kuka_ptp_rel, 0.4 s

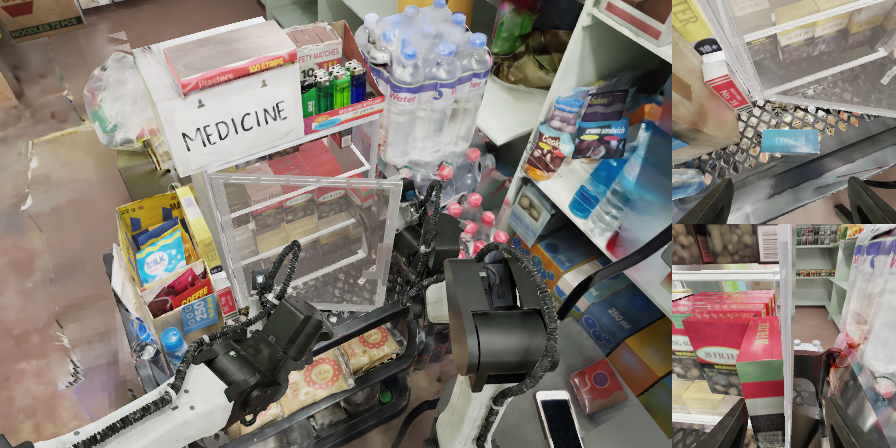R joints -15 97 31 61 -29 -1, 435 -261 165, 97 24 -6, 24 -97 -1, 54. L joints -59 84 55 -26 -33 -37, 264 -26 131, 71 -12 -70, -18 -98 -1, 80. Camera -127 -4 855, 60 -20 -77, -30 -95 1

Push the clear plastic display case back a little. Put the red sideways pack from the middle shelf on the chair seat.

R: PTP_REL {A1 -0.46, A2 0.34, A3 0.12, A4 0.37, A5 -0.51, A6 0.07}
R: GRIP(53.8)
L: GRIP(79.8)
